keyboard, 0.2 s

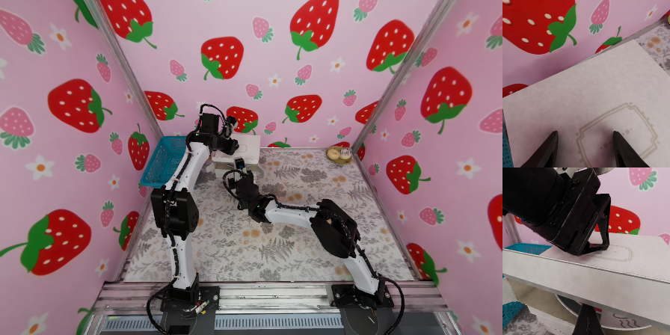R -65 590 491, -27 3 96, 96 2 27, 0. L -90 564 605, 39 66 64, 84 2 -54, 54. Camera 798, 0 77 64, 100 0 0

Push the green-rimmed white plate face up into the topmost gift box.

R> r1
